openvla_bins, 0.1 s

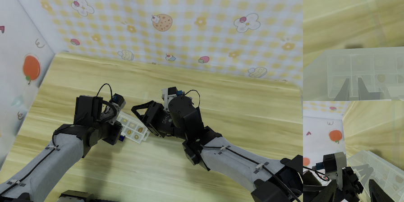R -38 40 658, -79 -21 58, 40 53 74, 53. L -123 86 736, 27 1 96, 88 40 -25, 15. Camera 723, -5 -41 -91

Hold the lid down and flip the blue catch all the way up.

128 128 128 128 128 128 148 128 128 128 128 128 128 45
